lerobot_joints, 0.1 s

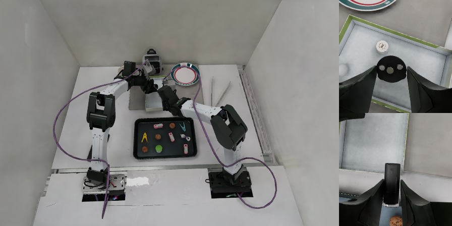R joints 43 111 77 -11 24 24, 402 -14 99, 75 13 -65, 16 -99 -2, 25. L joints -14 132 104 -13 49 30, 528 64 96, 30 -84 -46, -93 -37 7, 46. Camera -160 4 969, 50 -2 -87, -3 -100 1
{"right_j1.pos": 42.7, "right_j2.pos": 110.5, "right_j3.pos": 76.6, "right_j4.pos": -10.7, "right_j5.pos": 24.3, "right_j6.pos": 23.5, "right_grip.pos": 29, "left_j1.pos": -14.4, "left_j2.pos": 132.3, "left_j3.pos": 103.6, "left_j4.pos": -13.4, "left_j5.pos": 49.2, "left_j6.pos": 30.2, "left_grip.pos": 53}

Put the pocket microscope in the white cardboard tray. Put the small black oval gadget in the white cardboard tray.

{"right_j1.pos": 44.9, "right_j2.pos": 120.6, "right_j3.pos": 92.3, "right_j4.pos": -19.0, "right_j5.pos": 31.3, "right_j6.pos": 29.3, "right_grip.pos": 0, "left_j1.pos": -16.1, "left_j2.pos": 140.0, "left_j3.pos": 118.0, "left_j4.pos": -13.2, "left_j5.pos": 43.6, "left_j6.pos": 24.7, "left_grip.pos": 33}
